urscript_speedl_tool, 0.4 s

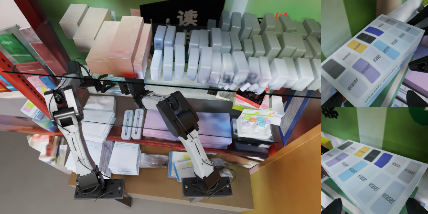R -185 762 656, -39 37 84, 91 0 42, 80. L -287 771 668, 80 41 45, 49 1 -87, 81. Camera 877, -2 85 53, 100 2 0

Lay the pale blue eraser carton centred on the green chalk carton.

speedl(in_tool([-0.008, -0.002, 0.004, -0.01, 0.00, 0.02]), a=5) # right
rq_move(36) # right
speedl(in_tool([-0.006, 0.000, 0.001, -0.01, 0.00, 0.00]), a=5) # left
rq_move(34) # left
